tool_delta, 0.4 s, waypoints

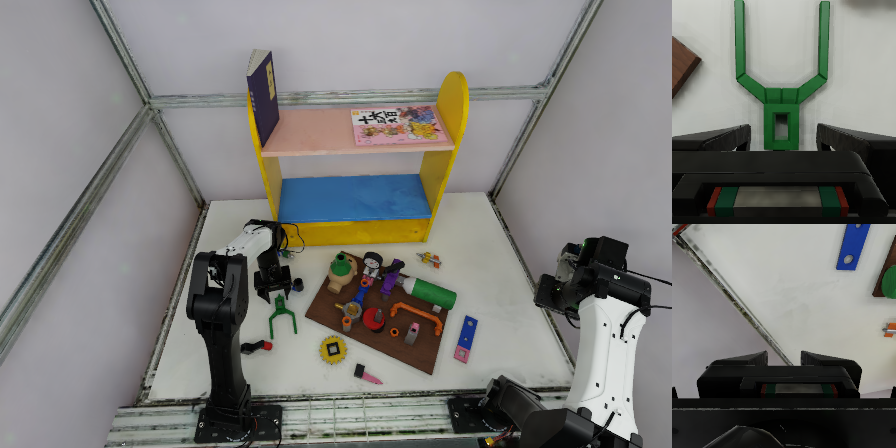R 477 657 322, 22 91 36, -89 3 46, 32. L -187 836 425, 6 96 -27, -97 -1 -23, 49. Camera 877, -1 76 65, 100 2 0

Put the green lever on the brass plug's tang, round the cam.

R500500500500500500499 L496498518501497500499
